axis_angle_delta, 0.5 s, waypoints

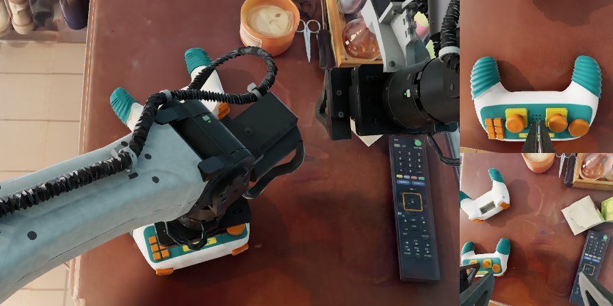R 302 -191 202, 40 20 -89, 15 -98 -15, 89. L 224 -13 69, 14 3 -99, 26 -97 1, 2. Camera 3 0 703, 44 -8 -89, -4 -100 7

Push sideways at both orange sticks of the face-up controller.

right position: 0.0 0.0 0.0; gripper: 9.0
left position: 0.0 0.0 -0.3; rotation: 0.78 0.63 0.00 0.4; gripper: 3.3
